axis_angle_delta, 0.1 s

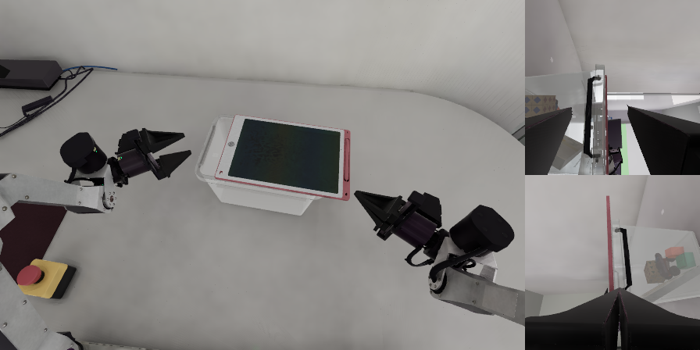R 349 -218 177, 60 79 -8, -7 -5 -100, 0. L 445 180 174, 52 -85 0, 0 0 100, 61. Camera 107 -37 635, 51 5 -86, 9 -100 0

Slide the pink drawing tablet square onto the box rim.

right position: 3.2 -1.0 1.2; rotation: -0.67 0.41 -0.61 6.0
left position: 0.0 0.0 0.0; rotation: -0.18 -0.97 -0.13 0.1; gripper: 6.0
